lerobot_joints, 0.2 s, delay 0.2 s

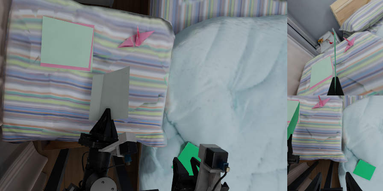R joints -20 74 89 -80 -7 -14, 260 -212 497, 43 -2 -90, -8 -100 -2, 41. L joints -39 86 26 45 -26 25, 353 -48 364, 95 -20 -24, -30 -80 -52, 0. Camera 456 -5 929, -10 -24 -97, 3 -97 24
{"right_j1.pos": -20.4, "right_j2.pos": 74.1, "right_j3.pos": 88.6, "right_j4.pos": -80.4, "right_j5.pos": -7.4, "right_j6.pos": -14.1, "right_grip.pos": 44, "left_j1.pos": -39.0, "left_j2.pos": 86.2, "left_j3.pos": 25.7, "left_j4.pos": 44.7, "left_j5.pos": -26.3, "left_j6.pos": 24.7, "left_grip.pos": 0}

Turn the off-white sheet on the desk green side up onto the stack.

{"right_j1.pos": -49.0, "right_j2.pos": 65.7, "right_j3.pos": 63.2, "right_j4.pos": -62.3, "right_j5.pos": -16.8, "right_j6.pos": -31.6, "right_grip.pos": 43, "left_j1.pos": -29.4, "left_j2.pos": 90.8, "left_j3.pos": 34.3, "left_j4.pos": 38.8, "left_j5.pos": -22.8, "left_j6.pos": -28.6, "left_grip.pos": 0}
